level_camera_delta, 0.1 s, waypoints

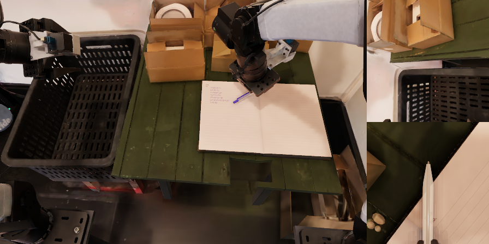R 166 520 417, 28 94 20, 53 2 -85, 7. L -250 385 414, 59 63 51, -1 63 -78, 64. Camera 550, -3 85 52, 100 4 0

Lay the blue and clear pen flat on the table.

R503482491494499499496 L500500501501501500501
